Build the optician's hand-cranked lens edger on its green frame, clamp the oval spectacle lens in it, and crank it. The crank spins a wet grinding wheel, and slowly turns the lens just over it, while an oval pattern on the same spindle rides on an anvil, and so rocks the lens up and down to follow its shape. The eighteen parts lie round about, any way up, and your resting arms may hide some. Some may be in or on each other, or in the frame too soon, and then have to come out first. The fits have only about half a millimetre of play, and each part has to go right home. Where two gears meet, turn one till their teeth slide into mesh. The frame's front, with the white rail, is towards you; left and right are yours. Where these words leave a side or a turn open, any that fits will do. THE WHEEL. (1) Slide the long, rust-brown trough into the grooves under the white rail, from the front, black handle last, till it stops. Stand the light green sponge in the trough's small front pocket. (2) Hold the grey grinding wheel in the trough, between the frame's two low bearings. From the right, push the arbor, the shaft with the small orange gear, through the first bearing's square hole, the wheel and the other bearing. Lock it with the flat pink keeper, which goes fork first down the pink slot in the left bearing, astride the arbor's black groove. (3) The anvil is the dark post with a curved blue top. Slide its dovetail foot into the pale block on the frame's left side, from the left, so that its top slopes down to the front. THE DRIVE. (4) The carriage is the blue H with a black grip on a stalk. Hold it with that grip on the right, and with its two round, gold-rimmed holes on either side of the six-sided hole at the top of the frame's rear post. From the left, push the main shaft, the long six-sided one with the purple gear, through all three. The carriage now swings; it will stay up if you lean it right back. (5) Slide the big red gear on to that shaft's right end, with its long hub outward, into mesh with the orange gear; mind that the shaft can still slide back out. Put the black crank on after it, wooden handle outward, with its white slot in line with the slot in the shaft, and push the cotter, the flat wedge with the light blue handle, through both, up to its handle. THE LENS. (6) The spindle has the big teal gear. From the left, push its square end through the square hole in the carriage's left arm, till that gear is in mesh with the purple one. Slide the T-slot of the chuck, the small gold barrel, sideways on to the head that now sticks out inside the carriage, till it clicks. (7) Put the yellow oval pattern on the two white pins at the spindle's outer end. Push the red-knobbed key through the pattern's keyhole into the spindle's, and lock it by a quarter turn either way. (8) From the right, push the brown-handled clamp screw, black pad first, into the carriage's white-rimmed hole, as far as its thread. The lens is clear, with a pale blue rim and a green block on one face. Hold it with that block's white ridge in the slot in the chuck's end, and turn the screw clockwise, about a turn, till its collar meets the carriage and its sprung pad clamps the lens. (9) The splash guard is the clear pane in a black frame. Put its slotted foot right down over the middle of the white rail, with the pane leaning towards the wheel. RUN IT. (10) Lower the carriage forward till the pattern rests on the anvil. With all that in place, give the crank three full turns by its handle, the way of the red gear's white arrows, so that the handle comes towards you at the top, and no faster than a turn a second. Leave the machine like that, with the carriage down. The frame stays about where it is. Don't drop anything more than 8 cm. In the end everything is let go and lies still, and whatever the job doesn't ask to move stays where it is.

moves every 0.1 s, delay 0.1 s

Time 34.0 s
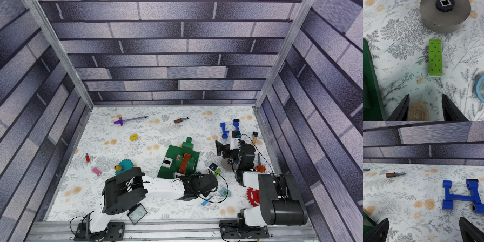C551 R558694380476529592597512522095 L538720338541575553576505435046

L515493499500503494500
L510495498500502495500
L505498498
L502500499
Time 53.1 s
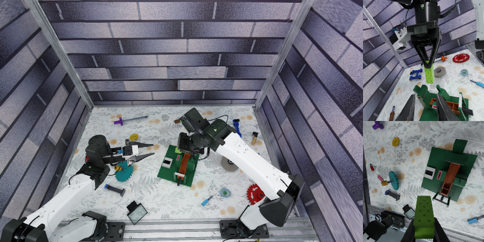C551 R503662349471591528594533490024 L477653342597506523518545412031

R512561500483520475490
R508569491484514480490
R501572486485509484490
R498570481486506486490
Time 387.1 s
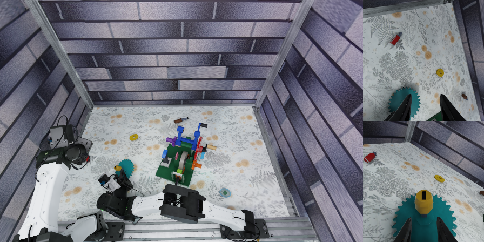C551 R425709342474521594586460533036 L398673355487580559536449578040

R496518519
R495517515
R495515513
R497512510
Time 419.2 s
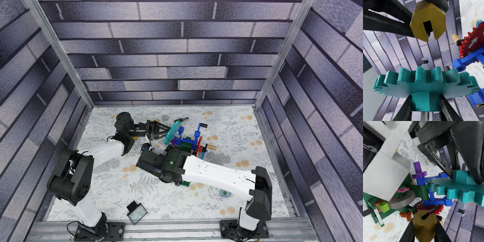C551 R493665345505563578546429554026 L493657365600496499504595531036

R497495494
R500500500500500500490
R500500500
hold
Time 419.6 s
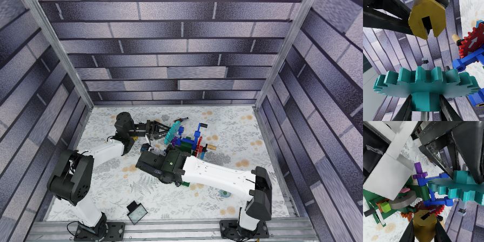C551 R492665345504563578546430554026 L493657366600496499504595531036

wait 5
R511500501500504505490 L494504514489496502490
R522500502499509510490 L487508527477492504490
R542500504498515515490 L479513543470488504490
R556493507499519521490 L472514557469484504490
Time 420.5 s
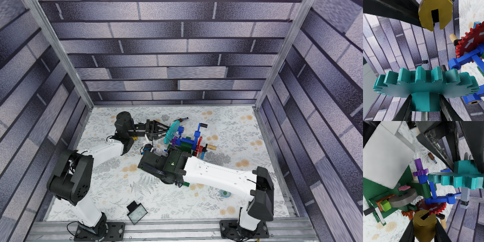C551 R498668345507564576551432553026 L491658370600499505500598518036

R563491507499521523490 L475528556472485504490
R562492506500521523490 L480544548474488504490
R559495506499520522490 L486551536476492503490
R557498506499519521490 L488548531479493502490
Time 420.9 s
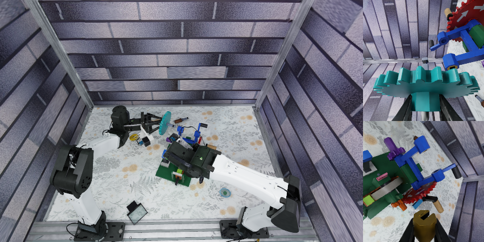C551 R520665348512567573574445538026 L483668385598506520495600494036

R554498507499517520490 L495534524485495501490
R550497506499515520490 L502522519490496501490
R542497506500513518490 L509511510495499500490
R536498506500511516490 L514505503497501499490
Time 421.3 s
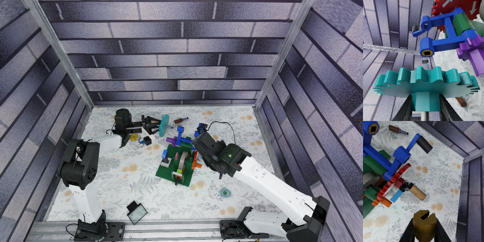C551 R541664351516570569590460519026 L481677390596511526494598481036

R528499505500508513490 L512503501498502499490
R524499505501506510490 L510503500499503499490
R518498504501504508490 L506503502
R515497504502503506490 L504503503
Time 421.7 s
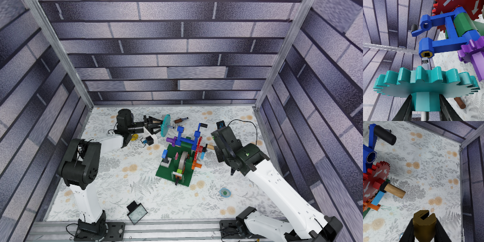C551 R552664352518573566595470508026 L483677390596511525494598480036

R507496504502501504490 L504503503
R500497503503499503490 L504503503
R496497503503498502490 L503501502
R496497502503498502490 L503498501
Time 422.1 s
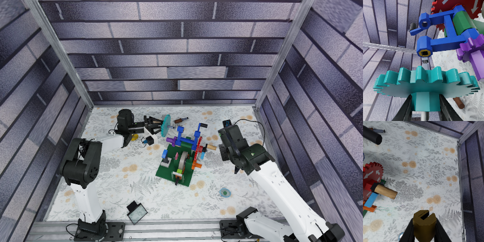C551 R555664353518574565596472505026 L483679391596511525494597478036

R497496502503498502490 L503496499
R497496503503498502490 L502497498
R497496502502498501490 L501500497
R498497502 L500501498
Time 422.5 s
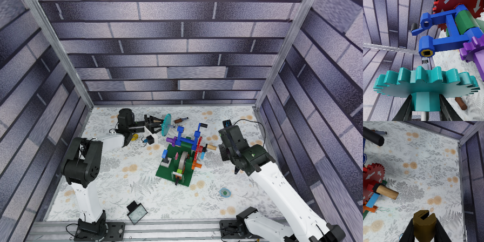C551 R554664353516573567596473506026 L484677391597510524495598480036

R499499501
hold
hold
hold
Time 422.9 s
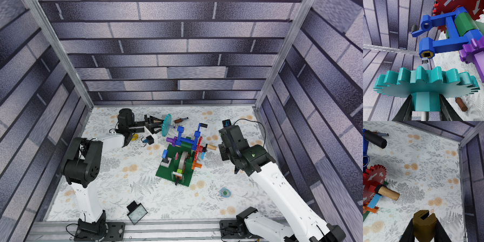C551 R554663353516572567596473507026 L484678391597510523495598480036

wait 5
L503503500
L505504499498500501490
L507504499
L506502499
L503501501
L501501503
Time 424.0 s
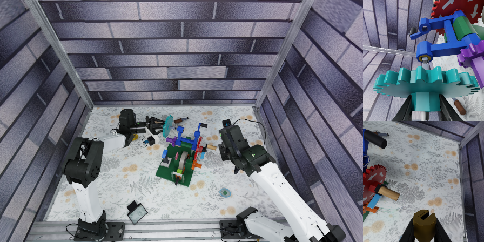C551 R554663353516572567596473507026 L486678390597510522494598479036

L500501503
L500500503
L500500503
L500500503
L500499502
hold
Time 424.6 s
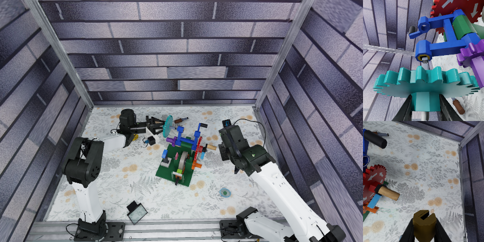C551 R554663353516572567596473507026 L486679390597511523494597478036

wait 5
L499498499
L499497499
L499498499
L500497499
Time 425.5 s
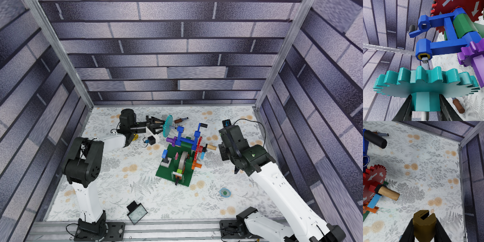C551 R554663353516572567596473507026 L486679390597511523494597478036

L499497499
L499497499
L500497499
L500497499
L499497499
L499497500
L500497500
L500497499
L500497499
L500498499
L500498499
L500498499
L500498499
L500498499
L500498499
L500498500
L500498500
hold
L500498500
L500498500
hold
hold
L500498499
L499497499502500499490
L499497499
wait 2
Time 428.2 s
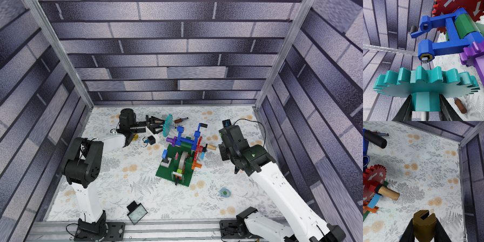C551 R554663353516572567596473507026 L486677390597510523494598480036

L499502499
L499502499
L499503499
L499503499
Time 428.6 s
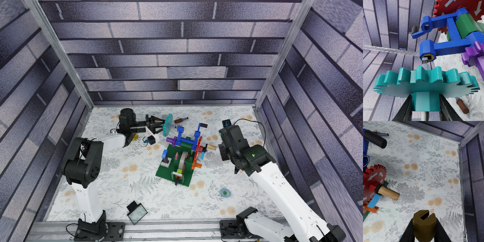C551 R554663353516572567596473507026 L486677390597510523495598481036

L499504499
L499504499
L500504499
L500503499
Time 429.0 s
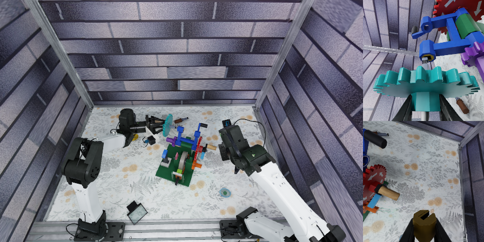C551 R554663353516572567596473507026 L486677390597510523495598480036

hold
hold
hold
hold
L500501501499500500490
L499502501
L499502501
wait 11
L501502500499499501490
L502502500
L502502500
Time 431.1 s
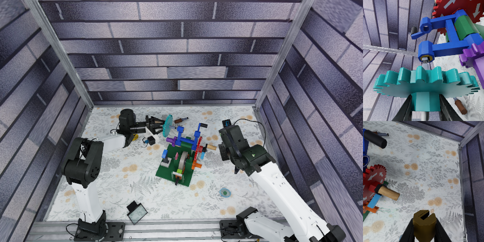C551 R554663353516572567596473507026 L486678390597510523495598479036

hold
L501501501
hold
L502500501
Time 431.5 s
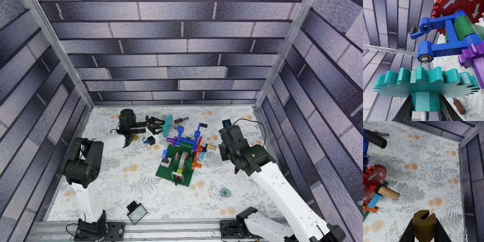C551 R554663353516572567596473507026 L486678390597511523495597478036

hold
L502499500
L502499499
L502498499
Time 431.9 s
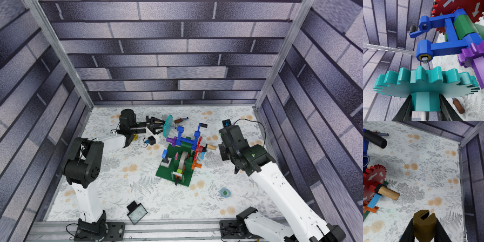C551 R554663353516572567596473507026 L486679390596511524494597477036

L502498499501501500490
L501498499
L501498499
L501498499
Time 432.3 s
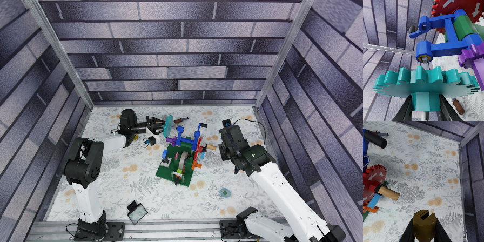C551 R554663353516572567596473507026 L486679390596511524494597478036

L501498499
L501498499
L502498499
L503498499
L504498498
L504498498
L504498498
L504498499
L504498498
L504498498
L503499498
L501499499
hold
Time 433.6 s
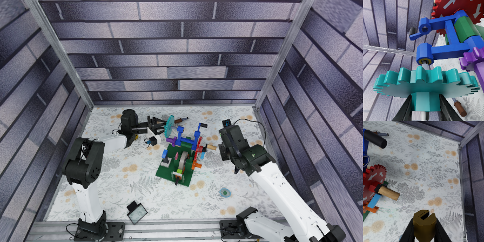C551 R554663353516572567596473507026 L488678389597511523494598479036

L497500501
L498500501
L498500501
L498500501
L498500501
L498500501
hold
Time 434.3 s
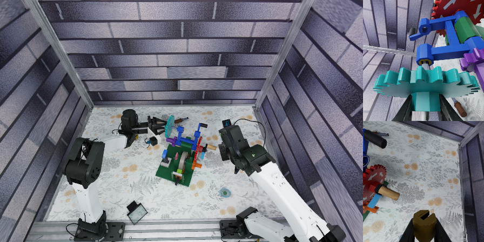C551 R554663353516572567596473507026 L488678389597511523494597479036

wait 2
L502500499
L503499498
L505500498
L506500498
L507500498
L509500497
L511501497
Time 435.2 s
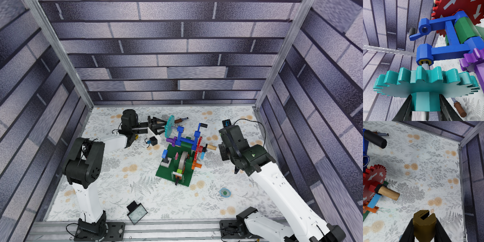C551 R554663353516572567596473507026 L488678389597511523494597478036

L512501496
L509501497
L506501499
L504502500
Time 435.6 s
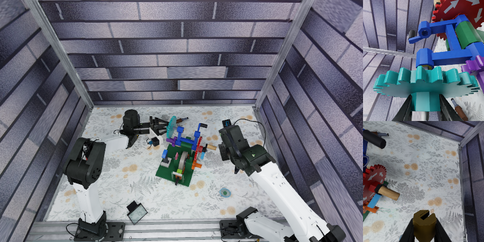C551 R554663353516572567596473507026 L491678388597511522494597478036

L503502500
L503502500
L503501500
L503501500
L501502500
hold
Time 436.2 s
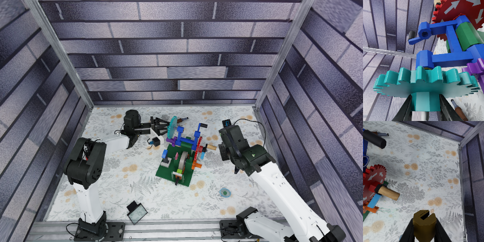C551 R554663353516572567596473507026 L492678388597511522494597478036

L499501501
hold
hold
hold
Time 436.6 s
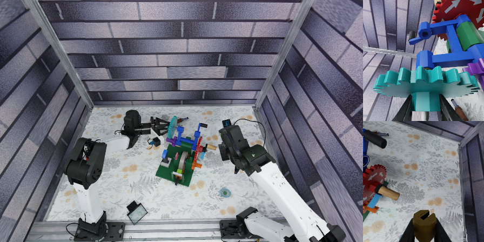C551 R554663353516572567596473507026 L492678388597511523494597478036

hold
L500501500502500499490
hold
hold
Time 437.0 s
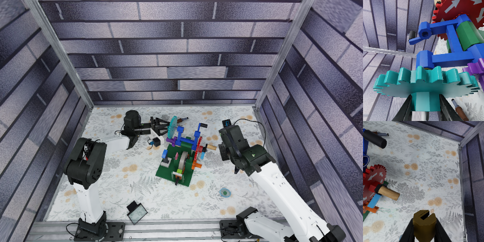C551 R554663353516572567596473507026 L492678388597510523494598480036

hold
hold
L502501500
L504501500
L506501499
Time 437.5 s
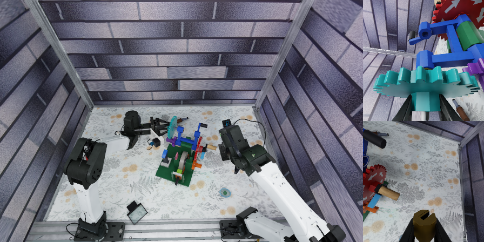C551 R554663353516572567596473507026 L492678388597510523495598480036

L507501498
L508501498
L508501497
L508501498
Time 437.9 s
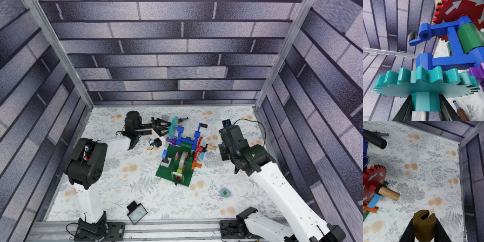C551 R554663353516572567596473507026 L493678387597510523495598480036

L508501498
L508501497
L508501497
L508501496499501500490
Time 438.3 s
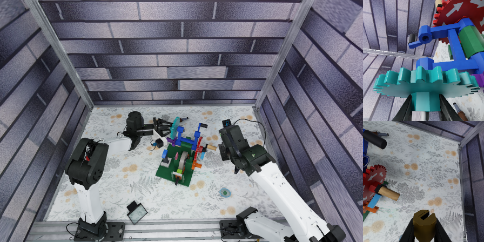C551 R554663353516572567596473507026 L496678386597510523495598480036

L508501495499502500490
L506501496
L504501497
L504501497
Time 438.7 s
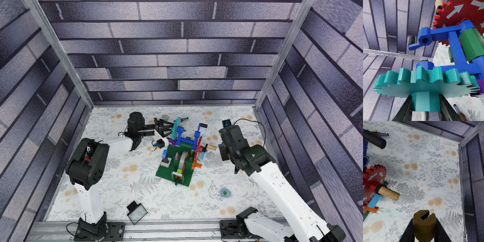C551 R554663353516572567596473507026 L496678386597510523495598480036

L504501497
L504501497
L504501497
L504501497
L504501497
L504501497
L504501497
L503501497
L503501497
L503501497
L503501497
L503501497
L503501498
L503501498
L500501500500500500490
L498501502499499500490
R483503506498489496490 L499501501499499500514
R467506512495478493490 L499501501499499500510
R447510519491466488490 L499501501500499500509
R431512524489457487490 L497503502
R425513525489454486490 L497503502
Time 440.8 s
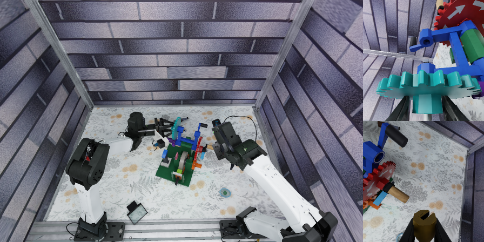C551 R543667358508577563588464532026 L497678386597509523495598480046

R425514524488453486490 L497503502
R430513521488456487490 L486502498499500501500
R435513518488458488490 L474502495
R444513513488464489490 L459502493494494502500
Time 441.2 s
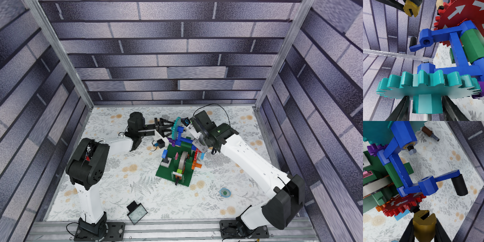C551 R520671367495584554561459568026 L497678385597510522495598480046

R451513509489468490490 L446500493490488502500
R463513509491475492490 L430497495483472504500
R473513509492481494490 L421501496475460506500
R487513508494488497490 L418503491471454507500
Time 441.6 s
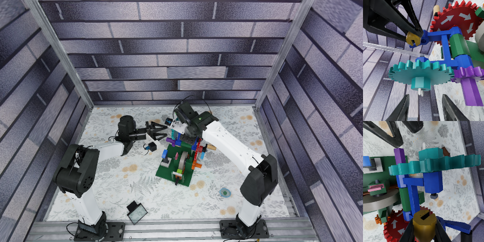C551 R508674374490587548538459583026 L482677379593515534497594467046

R496512508495494498490 L417506489470453508500
R500510502496497499490 L415511487469453508500
R500507501496498500490 L413517484468453509500
R499506498496498501490 L416518482469454508500
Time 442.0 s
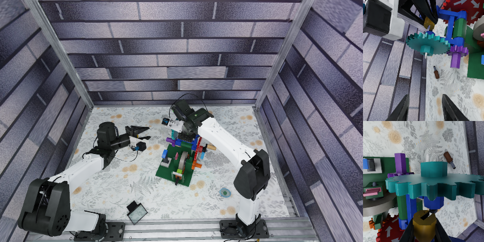C551 R507675376490588546534460585026 L461671374573529562510585449046

R497505497496498501490 L419518480471456508500
R498506497496498501490 L427517481474461507500
R498506497496498500490 L433512483477464506500
R499506497497499500490 L442504488483470505500
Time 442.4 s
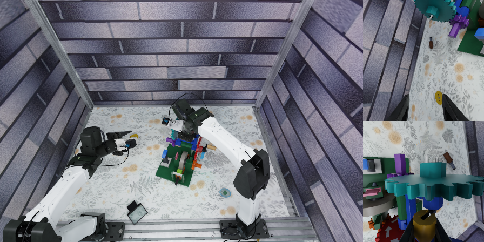C551 R506676376489589545533461586026 L444671368548546574526574437046

R499505497 L448498489487473505500
R500502498 L457495492492479504500
R500501498 L464493495495483504500
R500501498 L472495497497487504500
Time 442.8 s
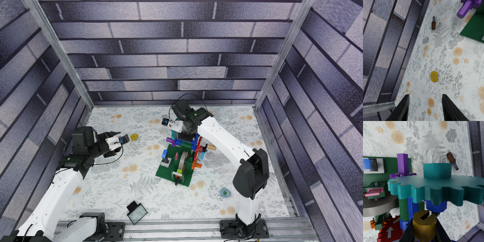C551 R506676376488589543533462587026 L435669367534554577536568436046

R500501499 L477496498499490504500
L480498498499491503500
L481497499500492503500
L481497499500492503500
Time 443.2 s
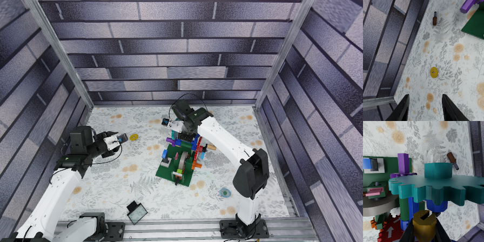C551 R506676376488589543533462587026 L433669366532555577537567436046

L482496499501493503500
L485496500501494503500
L491496500501496502500
L496499500
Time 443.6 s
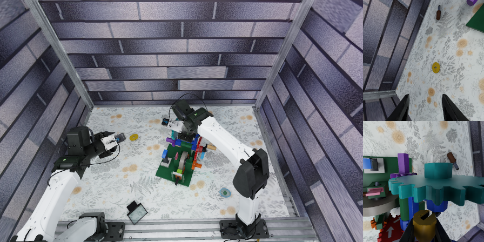C551 R506676376488589543533462587026 L429668366526555579539569439046

L498500500
hold
hold
hold
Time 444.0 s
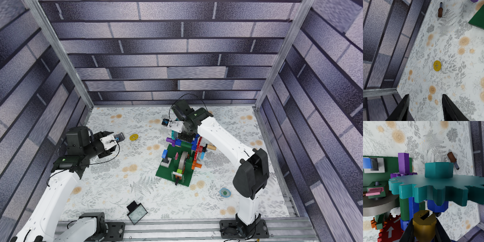C551 R506677375489590543533463587026 L429668366525556579539569439046

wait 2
R501501501498500501490
R501502500496499501490
R501502503496499501490
R501501506496500501490
R500499506
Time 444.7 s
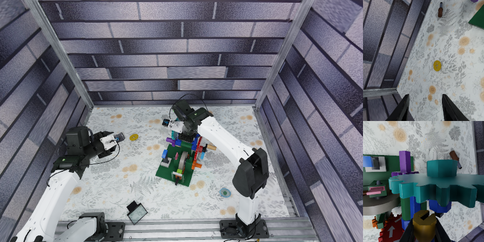C551 R507678376489591540533465588026 L429668366525556579539569439046

R499496504
R498496501
R498495502
R498496502
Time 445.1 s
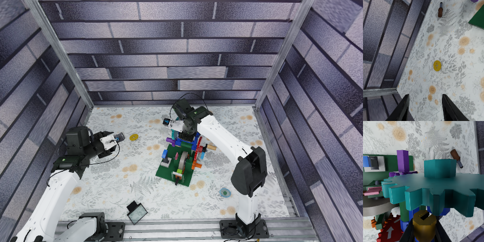C551 R507678376489591539534466588026 L429668366525556579539569439046

R498496502
R499497502
hold
hold
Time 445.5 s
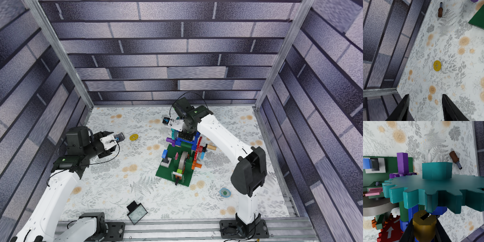C551 R506677377488591539534466588026 L429668366525556579539569439046

hold
hold
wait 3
R500500501500498501490
hold
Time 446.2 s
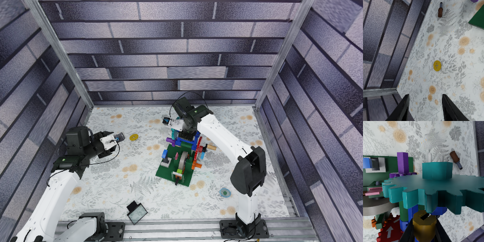C551 R507677377488591539533467588026 L429668366525556579539569439046

hold
hold
hold
hold
